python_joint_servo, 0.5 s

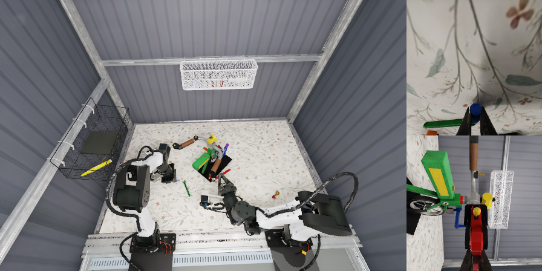R joints 79 89 28 66 63 -97, 214 -6 211, 96 26 5, -6 3 100, 7. L joints -6 103 61 -49 14 -99, 293 233 19, -4 -24 -97, 100 5 -5, 11. Camera -118 74 898, 64 -1 -77, -3 -100 -1
right.servo_j([1.370, 1.559, 0.493, 1.156, 1.105, -1.700])
right.gripper.move(0.007)
left.servo_j([-0.103, 1.806, 1.071, -0.854, 0.248, -1.726])
left.gripper.move(0.011)

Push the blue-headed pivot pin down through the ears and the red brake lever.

right.gripper.move(0.000)
left.servo_j([-0.097, 1.805, 1.156, -0.865, 0.260, -1.725])
left.gripper.move(0.000)
